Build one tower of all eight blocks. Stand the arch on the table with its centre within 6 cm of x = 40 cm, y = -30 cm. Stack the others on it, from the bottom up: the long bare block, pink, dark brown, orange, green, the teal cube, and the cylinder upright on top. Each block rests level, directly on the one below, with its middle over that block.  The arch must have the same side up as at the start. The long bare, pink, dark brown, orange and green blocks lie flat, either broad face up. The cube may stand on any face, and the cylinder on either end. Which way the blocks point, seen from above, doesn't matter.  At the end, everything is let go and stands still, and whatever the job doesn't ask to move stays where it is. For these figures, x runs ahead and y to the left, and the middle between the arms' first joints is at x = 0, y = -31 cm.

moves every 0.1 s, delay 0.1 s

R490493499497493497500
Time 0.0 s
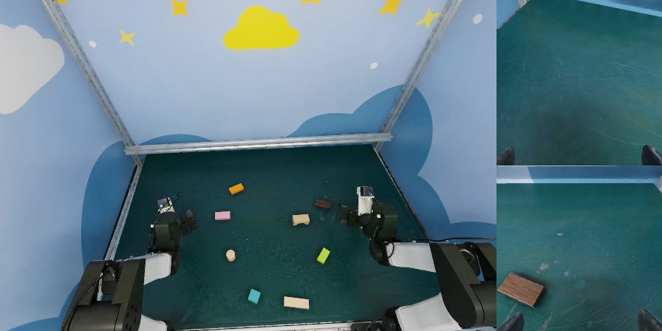C549 R589689361497546589600500503093 L430691353478551583595492530093

R480486498494487494500
R469482499492481491494
R460478502493477490494
R457488499491476489493
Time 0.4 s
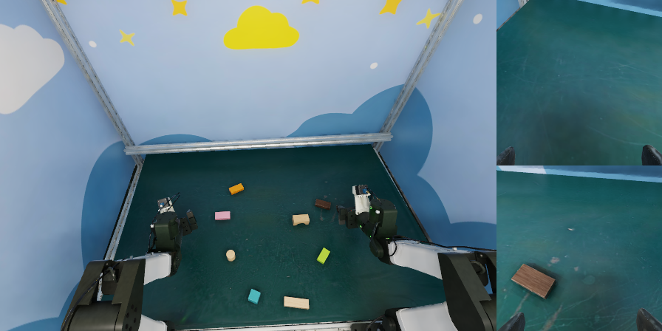C549 R584687360491551586599495514089 L430691353478551583595492530093

R458499494488476488500
R460501493488476488495
R462498494489476488500
R464498495490476489495
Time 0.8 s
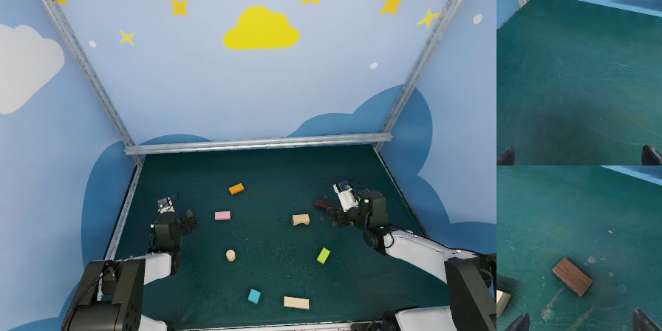C549 R570685358477562575591486540082 L430691353478551583595492530093

R465502494489476489500
R467505492487476488495
R468505492487476488500
R470503492488476488495
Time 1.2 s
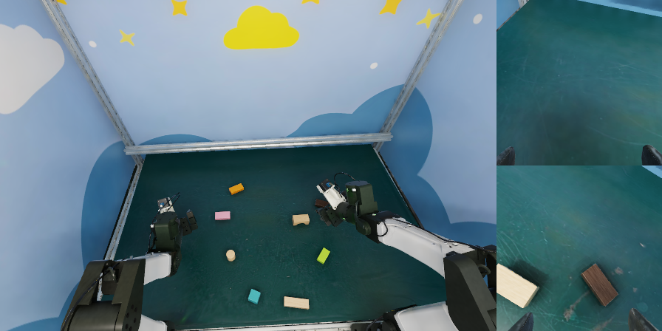C549 R562685357470570564580482558077 L430691353478551583595492530093

R472504491488476489500
R474506489487475489495
R476506489487475489500
R478507488487475489495
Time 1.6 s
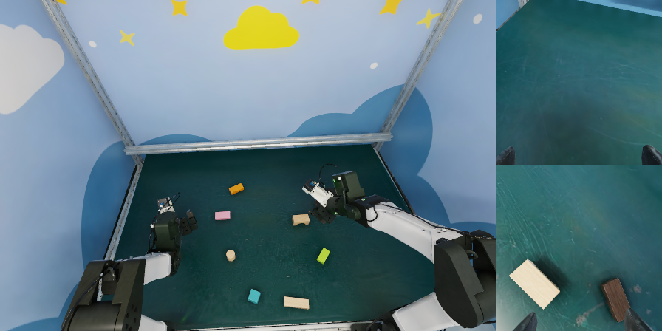C549 R553686357465581548560480577070 L430691353478551583595492530093

R479508487486475489500
R482509487486475489495
R484509486486475489500
R490507486489481492500
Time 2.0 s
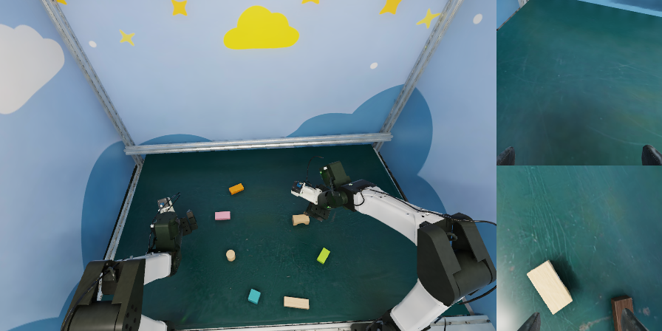C549 R548688356466589532539482590065 L430691353478551583595492530093

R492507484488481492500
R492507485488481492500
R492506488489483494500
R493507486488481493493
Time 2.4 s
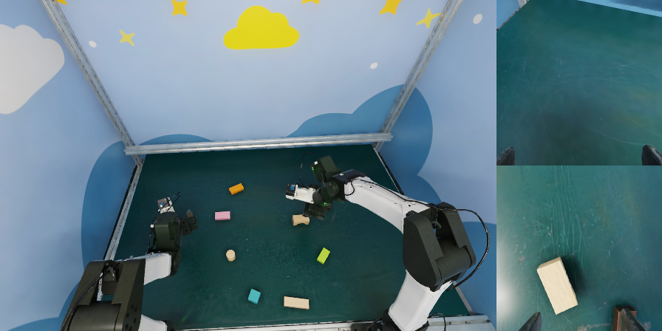C549 R546689356469593522525485596065 L430691353478551583595492530093

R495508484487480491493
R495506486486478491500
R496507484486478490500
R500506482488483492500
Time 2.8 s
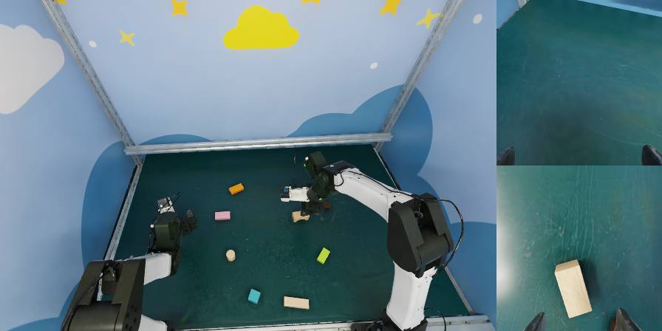C549 R544691356473596510507491599058 L430691353478551583595492530093

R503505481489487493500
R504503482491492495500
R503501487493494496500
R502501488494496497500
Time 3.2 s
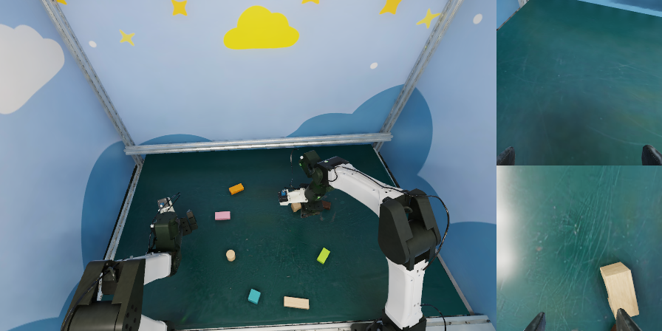C549 R544692354477597502496497600058 L430691353478551583595492530093

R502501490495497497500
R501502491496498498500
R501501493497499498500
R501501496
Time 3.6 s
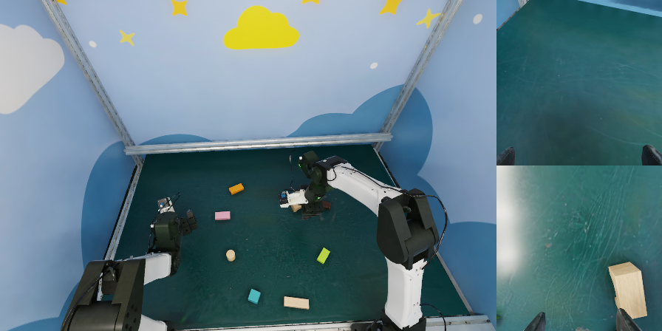C549 R544692352479598498493501600058 L430691353478551583595492530093

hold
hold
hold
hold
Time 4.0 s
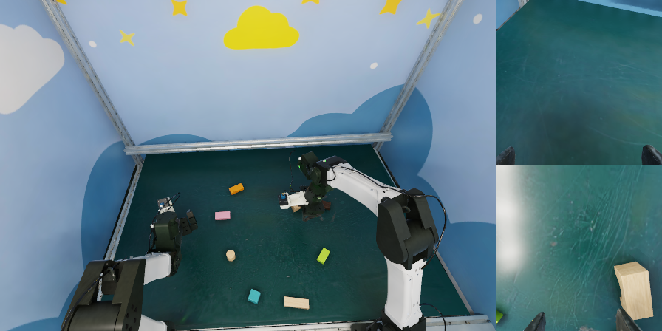C549 R545692351480598497493502600058 L430691353478551583595492530093

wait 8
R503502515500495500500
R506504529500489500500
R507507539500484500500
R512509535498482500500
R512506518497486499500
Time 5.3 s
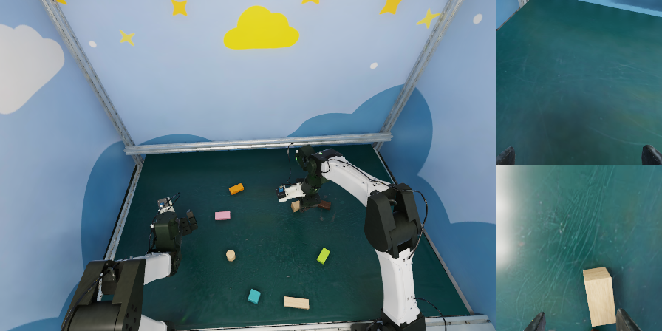C549 R544694363480598499484498599058 L430691353478551583595492530093

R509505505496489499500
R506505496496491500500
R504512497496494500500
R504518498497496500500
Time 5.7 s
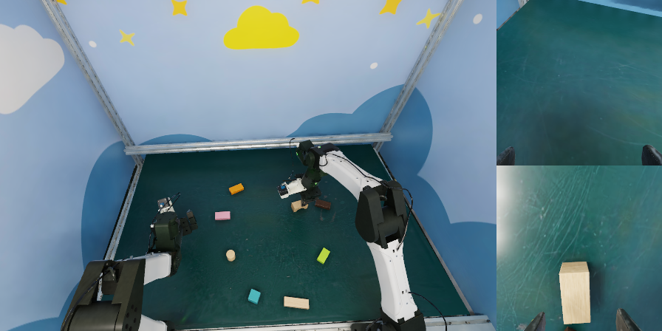C549 R545695368481598496473498596058 L430691353478551583595492530093

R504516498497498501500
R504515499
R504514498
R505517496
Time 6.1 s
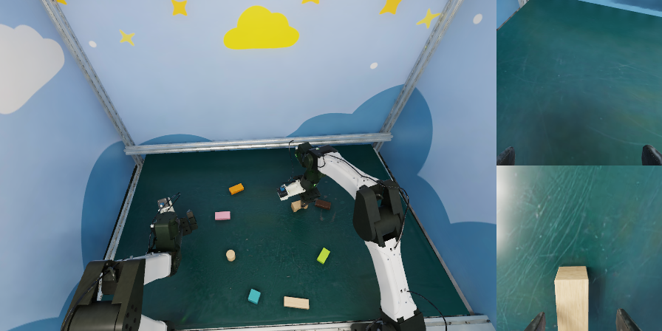C549 R545699369481598496471499596058 L430691353478551583595492530093

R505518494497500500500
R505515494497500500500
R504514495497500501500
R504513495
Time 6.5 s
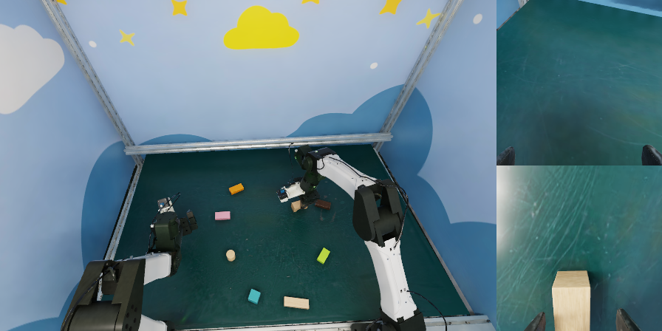C549 R545702369481598496471498596058 L430691353478551583595492530093

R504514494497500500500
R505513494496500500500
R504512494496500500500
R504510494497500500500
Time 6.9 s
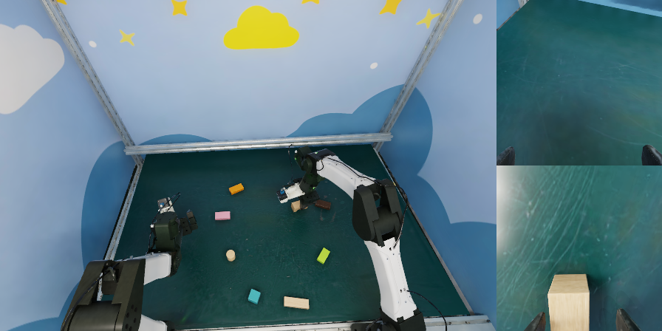C549 R545704369481598496471499596058 L430691353478551583595492530093

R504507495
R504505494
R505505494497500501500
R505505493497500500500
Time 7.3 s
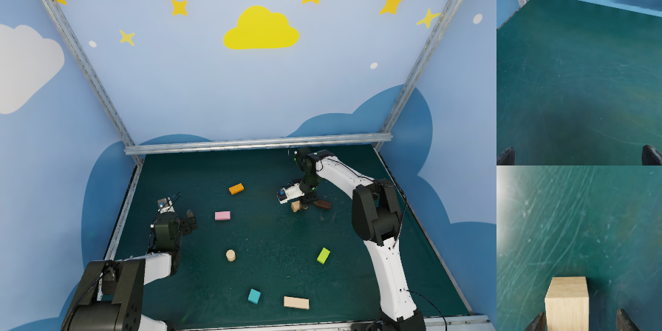C549 R545705369481598495471499596058 L430691353478551583595492530093

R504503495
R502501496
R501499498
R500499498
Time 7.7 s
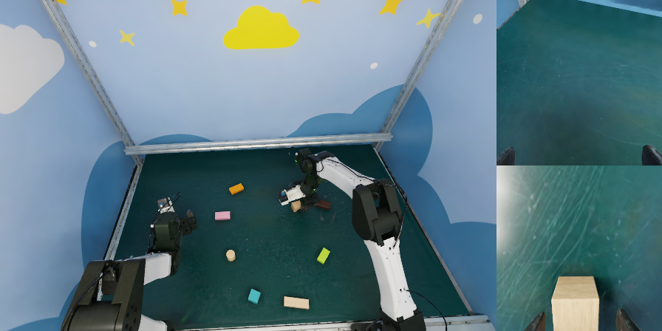C549 R546706368482598494471501596058 L430691353478551583595492530093

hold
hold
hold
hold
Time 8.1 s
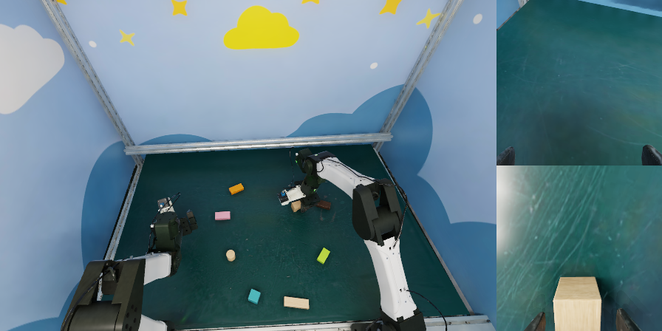C549 R546706368481598493471501596058 L430691353478551583595492530093

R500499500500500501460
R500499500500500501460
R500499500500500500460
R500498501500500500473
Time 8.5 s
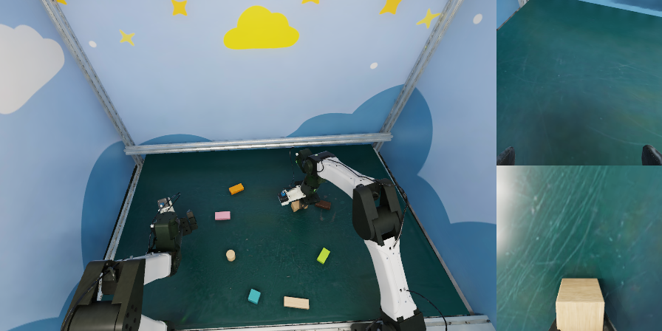C549 R546706367480598493471501596028 L430691353478551583595492530093

R500499501500500500473
R500499501500500500473
R500490501
R500481501
R494473500501508500490
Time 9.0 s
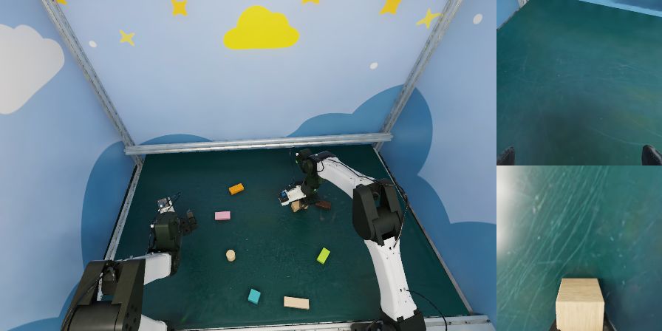C549 R546706367481598492471502596028 L430691353478551583595492530093

R489469499501516500490
R481472495501523500490
R474472495502527501490
R468477494503528501490
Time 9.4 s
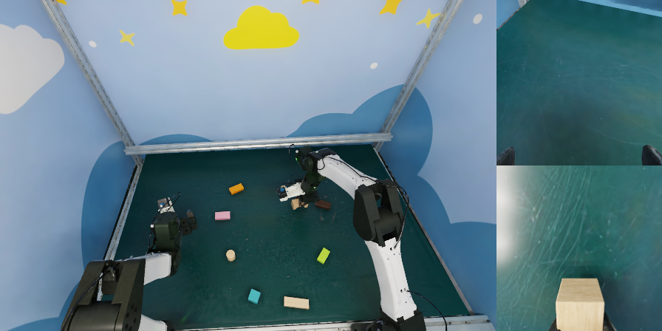C549 R545701366480598494484503599028 L430691353478551583595492530093

R468485494502530501490
R471491496502531500490
R473493499503532500490
R474491501504532500490
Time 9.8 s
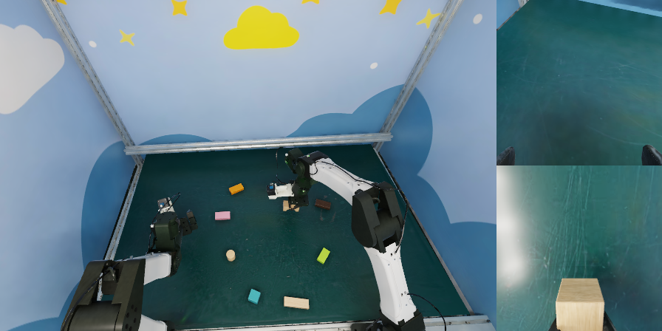C549 R534700362480598497512506599028 L430691353478551583595492530093

R474488503506533500490
R475487504506533501490
R476487504506533501490
R478487505506532501490
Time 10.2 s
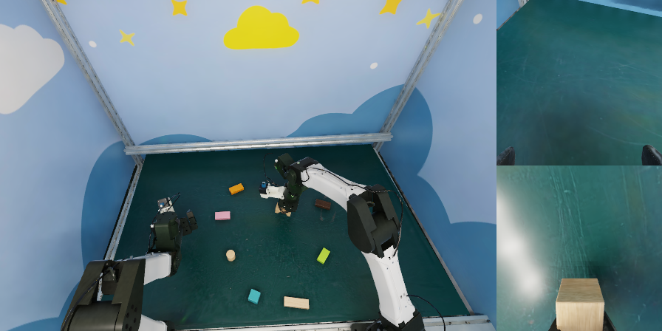C549 R527700359481598501536506593028 L430691353478551583595492530093

R478487505506532501490
R479487505507532501490
R480488504507533501490
R481488505507533501490
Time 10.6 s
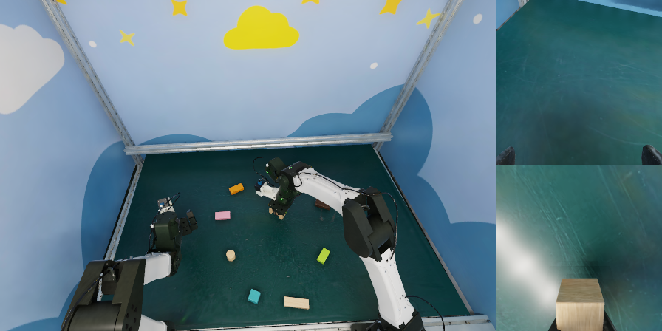C549 R521701358484598507560504580028 L430691353478551583595492530093

R482487506507533501490
R483488507507532502490
R483489508507532502490
R483490510507532502490
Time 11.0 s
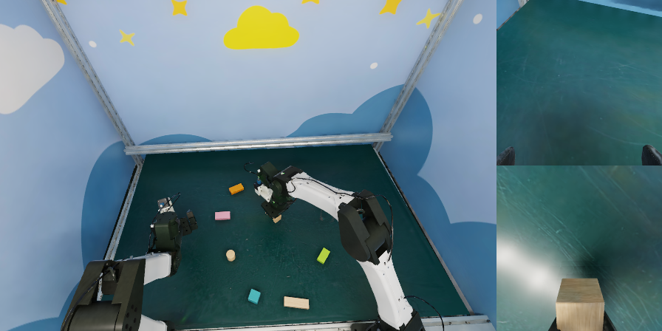C549 R517701356489599511582503557028 L430691353478551583595492530093

R483492511507532502490
R485496510507532501490
R488503507505532500490
R492508506504531499490
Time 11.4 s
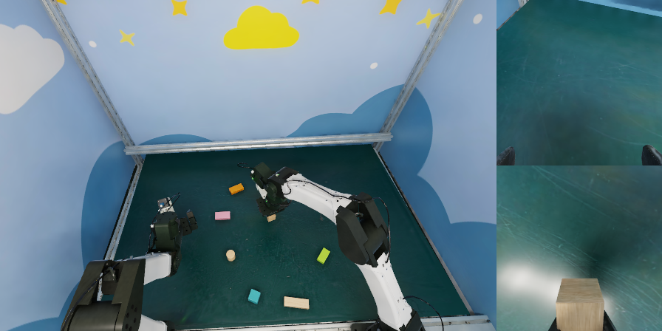C549 R513699357490598517593503536028 L430691353478551583595492530093

R494509507503529499490
R495507508504524499490
R496505508505519499490
R497504507505513499490
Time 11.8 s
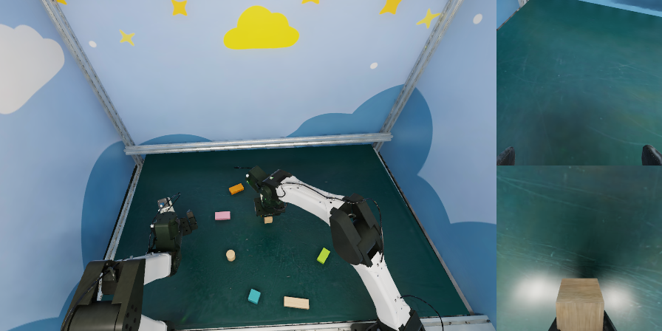C549 R512702357496598518599503510028 L430691353478551583595492530093

R496504507505508499490
R496504507504505499490
R496504507504503499490
R496504507504502498490
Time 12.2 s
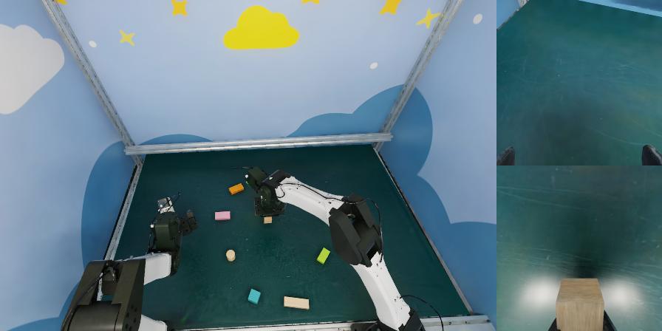C549 R512702357496598518600503506028 L430691353478551583595492530093

R496504507505502498490
R496503507505502499490
R495501507504502499490
R496500506504501500490
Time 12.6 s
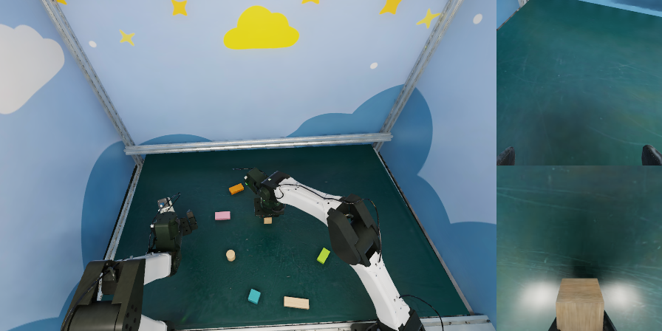C549 R512703357498598520600501504028 L430691353478551583595492530093

R497500505
R499499503
hold
hold
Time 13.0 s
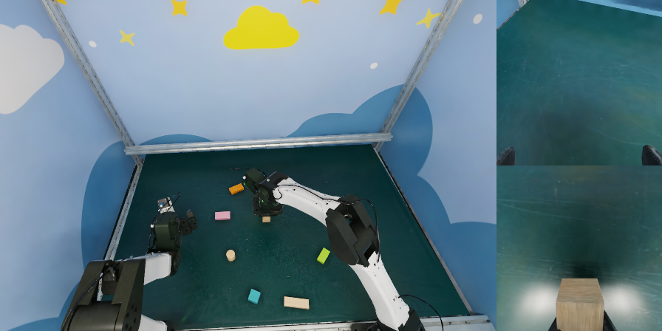C549 R511703359498597522600501504028 L430691353478551583595492530093

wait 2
R501503498499500500490
R501507498498500499490
R502509497
R502512497497500498490
R502510497
R502509497
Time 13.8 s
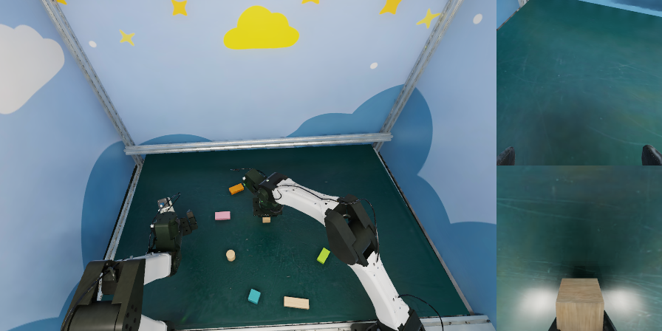C549 R511704359499598522600500504028 L430691353478551583595492530093

R502506498
R501503498
R501503498499500499538
R501503498499500499538
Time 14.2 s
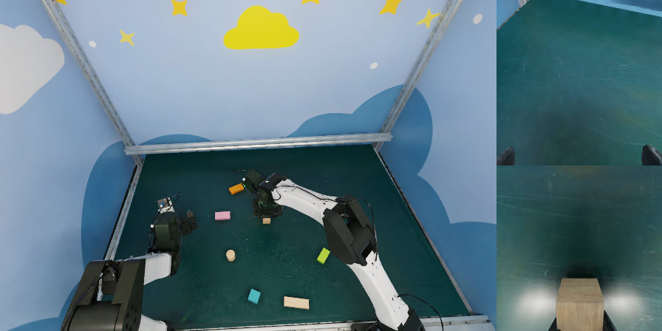C549 R511706359499598521600500504033 L430691353478551583595492530093

R502503498499500499532
R501503498
R502503498
R502503498
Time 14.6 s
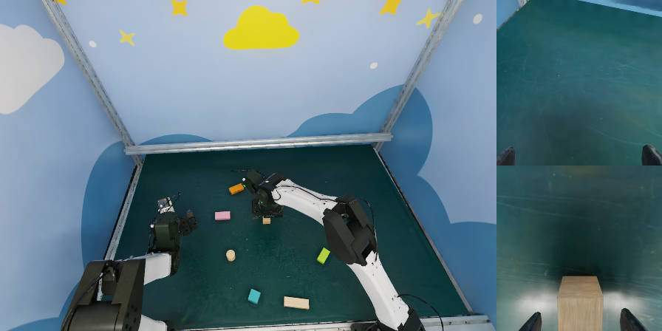C549 R511706359499598521600500504065 L430691353478551583595492530093

R501503498
R501483496
R501463495
R504452480500492500500
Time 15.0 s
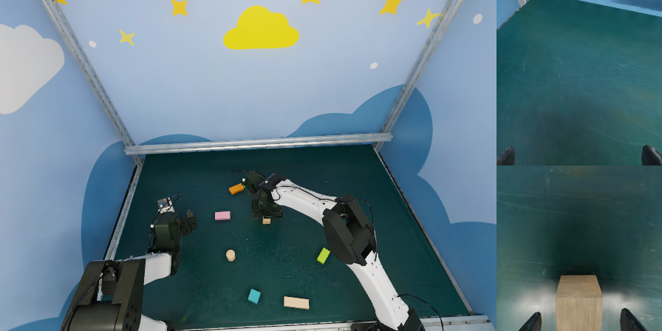C549 R511705358501598519600498504065 L430691353478551583595492530093

R507445467501484501500
R512456453500479501500
R510464453501478502500
R506477456502479504500
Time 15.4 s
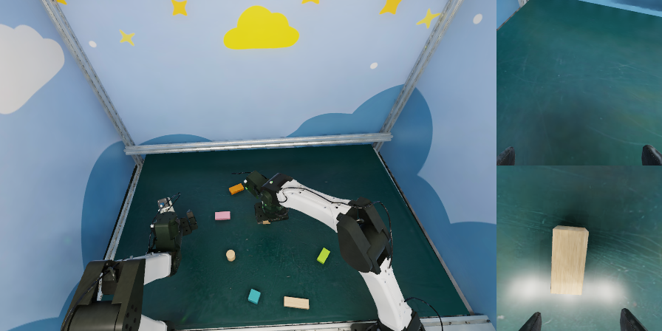C549 R516695345501598518598496518065 L430691353478551583595492530093

R501486471502484505500
R500489471502484505496
R499487470503483506500
R502487461503481506500
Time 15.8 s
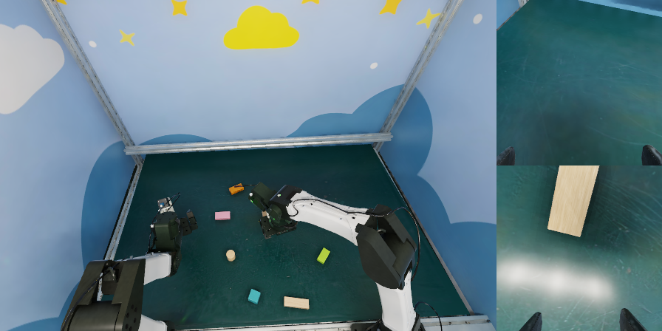C549 R519695335500599517595495530063 L430691353478551583595492530093

R498484471503484507500
R498485472503484508500
R499488470502483507500
R503491462501481506500
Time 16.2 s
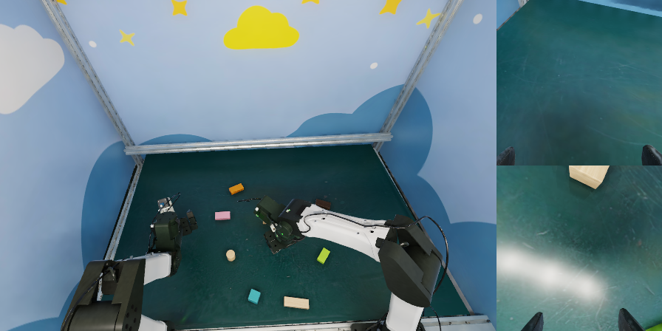C549 R522695324496598517590496544062 L430691353478551583595492530093

R502490458501478506500
R502490459501477506500
R501491465501480506500
R501492464501478506500
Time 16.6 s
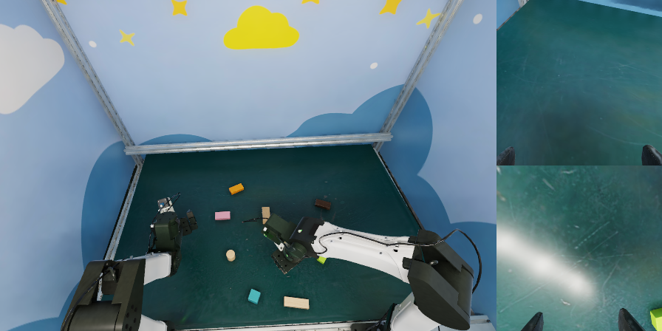C549 R526695309492599515578497562062 L430691353478551583595492530093

R502494462501476506500
R501494470500480505500
R500494471500479505495
R500496471500478505495
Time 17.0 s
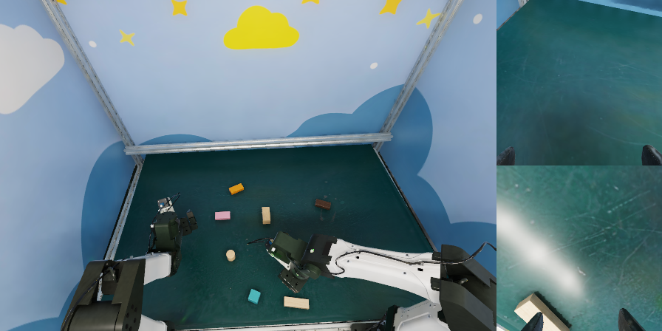C549 R528695299488598514565497576060 L430691353478551583595492530093

R502498474499481504500
R501498475499480505500
R500498479499480505500
R500499479499480504500
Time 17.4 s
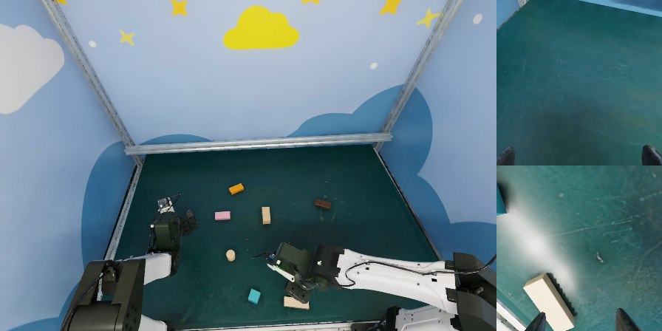C549 R531696292486598511550497586058 L430691353478551583595492530093

R499499481499480504500
R498500485499480505500
R499501486499481505500
R498499488499484505500
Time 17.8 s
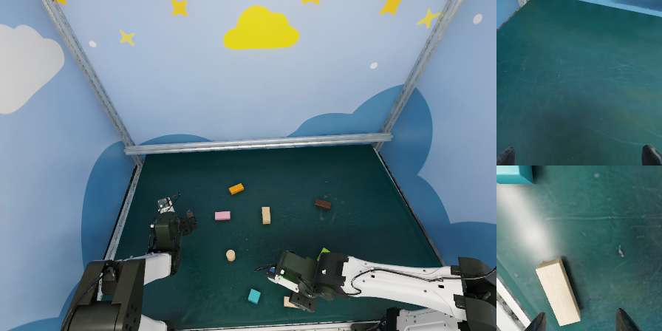C549 R533698287485599508535498594058 L430691353478551583595492530093

R496499489499484505500
R495499489499483505500
R497501489499483505500
R497500490499485505500
